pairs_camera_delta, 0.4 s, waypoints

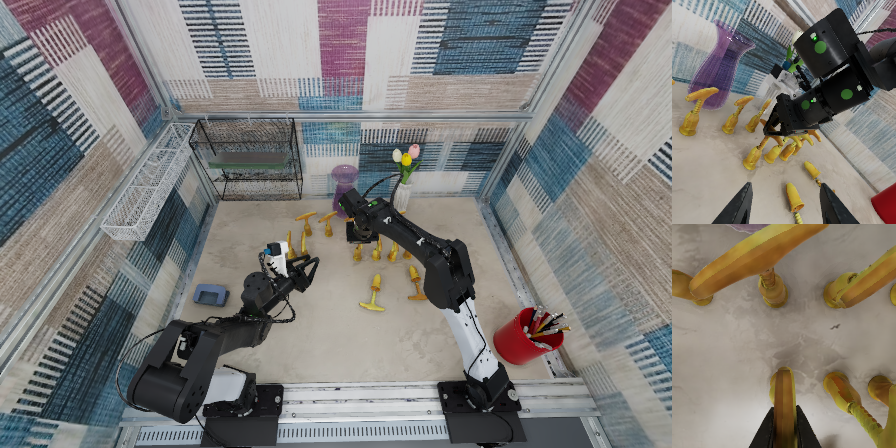R 81 48 966, -2 29 96, 100 -2 2, 12. L -70 102 806, 67 -57 48, 62 7 -78, 44. Camera 883, -1 -63 -78

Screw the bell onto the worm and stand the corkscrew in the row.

R: position x=+6 y=+4 z=+2 rotation rx=-0.8 ry=+1.1 rz=-0.8 grip=+26 | L: grip=+1
